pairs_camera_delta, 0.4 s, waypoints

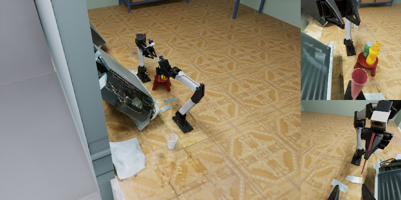R 32 -367 2025, 68 67 -30, -69 45 -57, 37. L 73 -257 1962, -27 -30 92, 96 -17 23, 4. Camera 1460, 0 -77 -64

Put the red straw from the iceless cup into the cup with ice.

R: position x=-2 y=-6 z=+13 rotation rx=+2.7 ry=-1.7 rz=-0.9 grip=+1 | L: position x=+10 y=+37 z=-138 rotation rx=-0.8 ry=-25.2 rz=-21.7 grip=-3
